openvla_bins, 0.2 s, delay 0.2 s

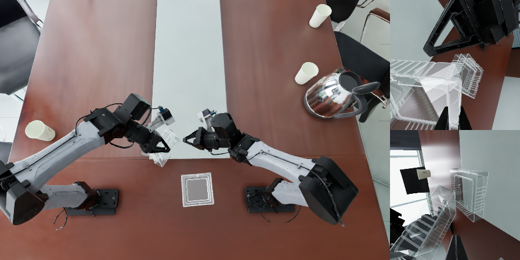R -34 38 784, -87 4 49, 47 34 81, 1. L -100 64 721, 67 46 58, 45 37 -81, 12. Camera 874, 1 -30 -95

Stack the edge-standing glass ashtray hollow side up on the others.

128 128 128 128 128 128 1 132 135 127 154 135 166 0
